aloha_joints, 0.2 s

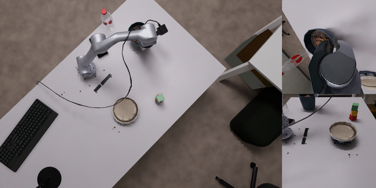R joints 55 117 -101 74 16 71, 174 351 130, -23 16 -96, 93 -25 -27, 31. Camera 424 42 1324, -5 5 -100, 74 68 0
[0.960, 2.034, -1.766, 1.292, 0.280, 1.234, 0.30]

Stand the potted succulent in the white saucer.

[0.963, 2.040, -1.706, 1.231, 0.280, 1.237, 0.30]
